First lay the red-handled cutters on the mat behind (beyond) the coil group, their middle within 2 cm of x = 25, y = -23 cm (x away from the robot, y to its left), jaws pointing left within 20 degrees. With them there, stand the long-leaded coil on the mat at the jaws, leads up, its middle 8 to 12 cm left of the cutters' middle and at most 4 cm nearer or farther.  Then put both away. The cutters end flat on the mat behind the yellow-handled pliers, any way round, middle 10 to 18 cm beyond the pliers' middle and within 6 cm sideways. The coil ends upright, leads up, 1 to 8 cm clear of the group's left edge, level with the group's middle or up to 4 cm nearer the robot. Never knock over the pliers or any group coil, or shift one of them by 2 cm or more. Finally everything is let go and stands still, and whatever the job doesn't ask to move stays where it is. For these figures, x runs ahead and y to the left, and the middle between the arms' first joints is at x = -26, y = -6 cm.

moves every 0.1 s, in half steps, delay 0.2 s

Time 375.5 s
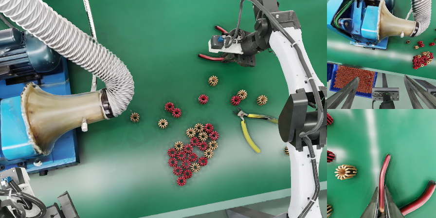C578 R549754343442581494497505600011 L438677246488589544595497533092

R503446490
R501448496506502500490
R501448498508502501490
R501448498508502501490
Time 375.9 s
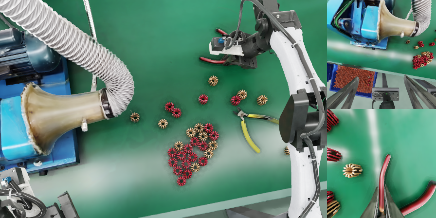C578 R550753341443582491497509600011 L438677246488589544595497533092

R499448502508502502490
R499450504508502502490
R496450505510500503490
R496454507510500503490
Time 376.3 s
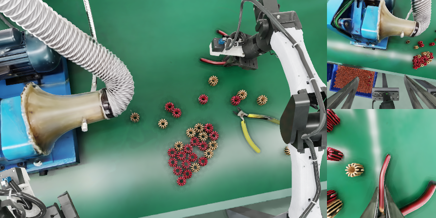C578 R550753340444582490497510599011 L438677246488589544595497533092

R496464507508500502490
R497484503
hold
R496502499
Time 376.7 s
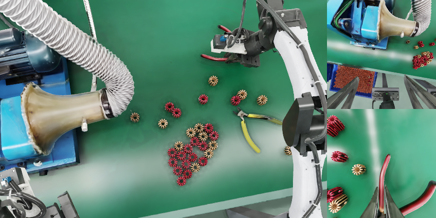C578 R550747340444583494498505600011 L438677246488589544595497533092

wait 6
R492502504499510502490
R489500507499520502490
R476490516497548501490
R461474523497572501490
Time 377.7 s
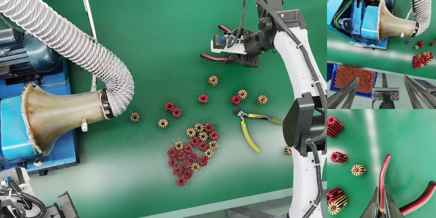C578 R550748340443582495500506600011 L438677246488589544595497533092

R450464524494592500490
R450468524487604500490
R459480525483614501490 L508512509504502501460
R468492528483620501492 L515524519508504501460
